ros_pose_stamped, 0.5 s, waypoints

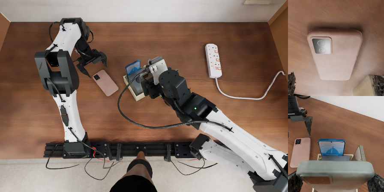R 271 -32 245, 75 44 -49, 51 -86 0, 74. L 385 226 68, -30 -23 -93, 63 -78 -1, 90. Camera -17 -2 806, 34 -1 -94, 0 -100 1
right_pose: {position: {x: 0.2711, y: -0.0324, z: 0.2445}, orientation: {x: -0.833, y: -0.227, z: -0.487, w: 0.134}}
right_gripper: {position: 0.0740}
left_pose: {position: {x: 0.3854, y: 0.2263, z: 0.0680}, orientation: {x: 0.925, y: 0.327, z: -0.182, w: 0.062}}
left_gripper: {position: 0.0903}

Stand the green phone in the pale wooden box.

right_pose: {position: {x: 0.2732, y: -0.0304, z: 0.2145}, orientation: {x: -0.835, y: -0.229, z: -0.482, w: 0.130}}
right_gripper: {position: 0.0324}
left_pose: {position: {x: 0.3854, y: 0.2283, z: 0.0400}, orientation: {x: 0.927, y: 0.324, z: -0.181, w: 0.060}}
left_gripper: {position: 0.0906}
